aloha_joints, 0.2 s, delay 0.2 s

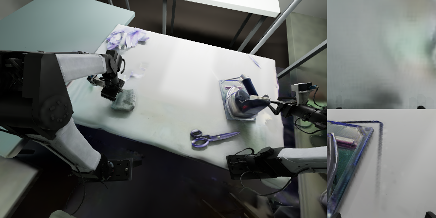R joints -57 96 43 -17 -51 -60, 275 -495 65, 77 24 -59, 24 -97 -7, 80. L joints -6 113 72 -46 -16 -76, 363 317 23, 8 27 -96, 94 -33 -2, 70. Camera 38 78 562, 39 -3 -92, -4 -100 2
[-0.108, 1.974, 1.256, -0.804, -0.277, -1.333, 0.74, -1.002, 1.668, 0.749, -0.305, -0.886, -1.054, 0.85]

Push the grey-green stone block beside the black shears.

[-0.304, 1.930, 1.213, -0.856, -0.108, -1.457, 0.74, -0.993, 1.799, 0.659, -0.012, -0.938, -1.047, 0.84]
